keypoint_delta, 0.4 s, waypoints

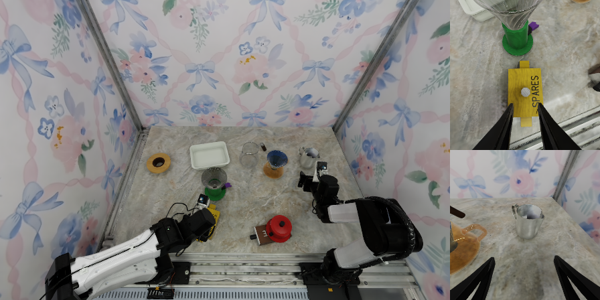R 406 800 501, 13 39 91, 99 -4 -13, 93. L -80 782 278, 21 81 55, 94 -2 -33, 37. Camera 879, 1 78 63, 100 -1 0

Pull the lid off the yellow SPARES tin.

L503511494491500505499499500
